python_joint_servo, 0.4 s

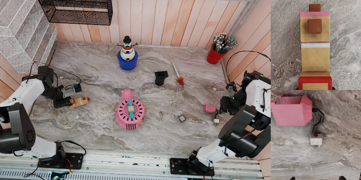R joints -33 96 77 -74 2 -27, 237 -466 115, -6 0 -100, -10 -99 0, 47. L joints 12 87 56 -53 18 77, 275 311 69, 15 -27 -95, -91 -41 -2, 30. Camera -91 -30 853, 50 1 -86, 4 -100 2
right.servo_j([-0.578, 1.673, 1.350, -1.299, 0.030, -0.475])
right.gripper.move(0.047)
left.servo_j([0.214, 1.525, 0.980, -0.931, 0.309, 1.344])
left.gripper.move(0.030)

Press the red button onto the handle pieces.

left.servo_j([0.177, 1.479, 0.911, -0.777, 0.261, 0.797])
left.gripper.move(0.019)
